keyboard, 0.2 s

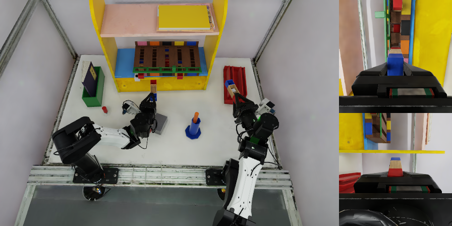R 282 675 452, -25 5 97, -1 -100 5, 24. L -72 771 517, 16 0 99, 0 100 0, 24. Camera 969, 1 87 49, 100 -1 0

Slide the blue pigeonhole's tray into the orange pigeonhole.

R> x5 L> f1 w6 x5
